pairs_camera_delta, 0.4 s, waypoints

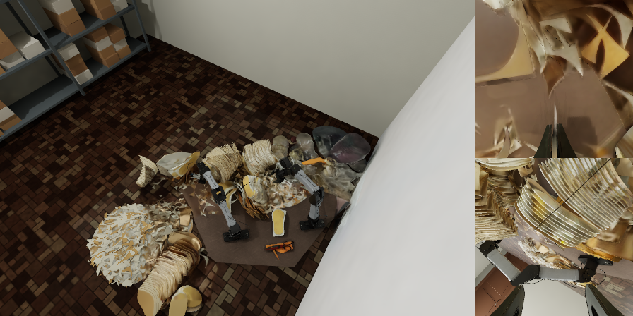R 266 163 1911, -69 42 58, 55 83 6, 61. L -320 209 2171, -31 45 84, 18 -84 52, 7. Camera 1973, 0 -55 -83

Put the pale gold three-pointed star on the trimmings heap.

R: position x=+0 y=+0 z=+0 rotation rx=-0.1 ry=-0.1 rz=+0.0 grip=+1 | L: position x=-108 y=+41 z=-69 rotation rx=+4.5 ry=-5.0 rz=-3.3 grip=-4
